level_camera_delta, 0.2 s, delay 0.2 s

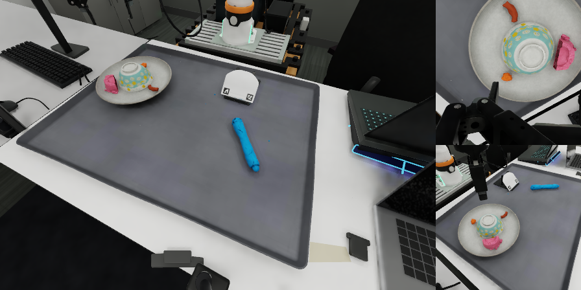R -274 202 534, -1 100 3, -90 0 -44, 88. Camera 421, 1 83 56, 100 -2 0

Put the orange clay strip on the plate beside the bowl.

R495497500500502499500
